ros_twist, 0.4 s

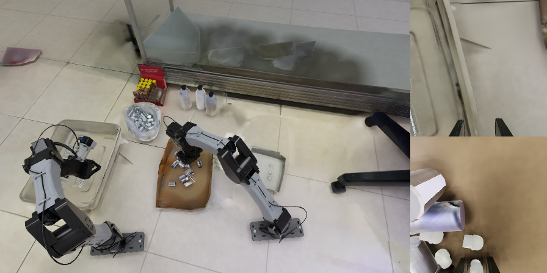R 328 11 17, 0 1 -100, 60 -80 -1, 19. L 266 380 165, 38 -32 -87, -42 -89 14, 29. Camera -143 -40 989, 52 -2 -85, -8 -100 -2

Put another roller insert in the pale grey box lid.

right_twist: {linear: {x: 0.002, y: 0.002, z: 0.026}, angular: {x: 0.02, y: 0.00, z: 0.00}}
right_gripper: {position: 0.002}
left_twist: {linear: {x: 0.000, y: 0.000, z: 0.000}, angular: {x: 0.00, y: 0.00, z: 0.00}}
left_gripper: {position: 0.029}
